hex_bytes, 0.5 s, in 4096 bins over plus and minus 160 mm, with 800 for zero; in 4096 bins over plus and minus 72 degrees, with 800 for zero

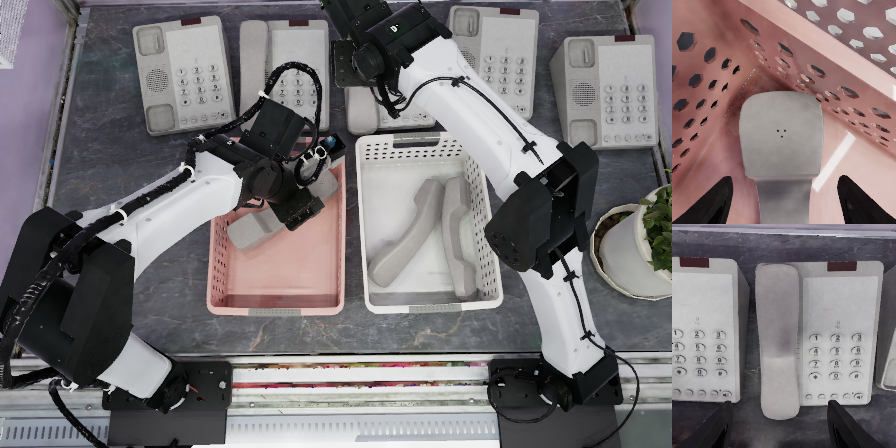R 38 651 472, -4 84 53, 100 1 5, 66. L -69 751 290, 29 94 20, 55 1 -84, 74. Camera 796, -1 95 30, 100 1 0

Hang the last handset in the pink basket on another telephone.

80080080080080080049E7C481C8407F17EB7FF324
